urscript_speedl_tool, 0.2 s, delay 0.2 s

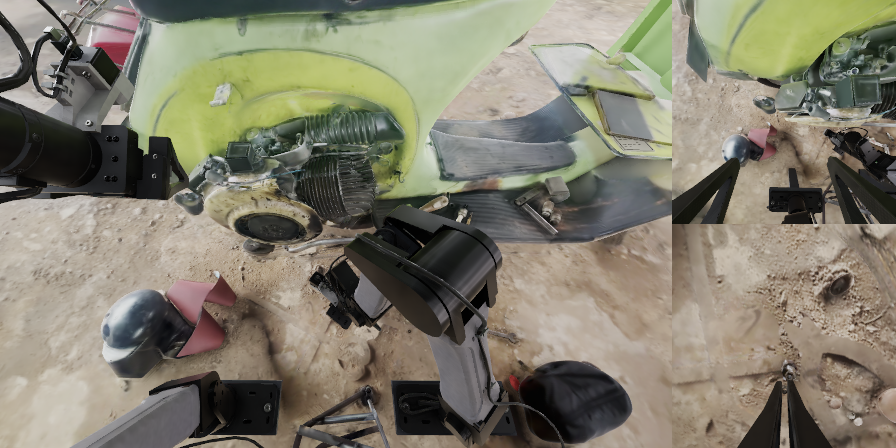R 13 702 152, -27 95 18, 57 0 82, 7. L -248 243 212, -1 88 48, 100 1 0, 92. Camera 747, 1 86 51, 100 -1 0

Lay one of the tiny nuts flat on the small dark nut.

speedl(in_tool([0.001, -0.001, -0.001, 0.00, 0.00, 0.00]), a=5) # right
rq_move(250) # right
speedl(in_tool([0.000, 0.000, 0.000, 0.00, 0.00, 0.00]), a=5) # left
rq_move(0) # left
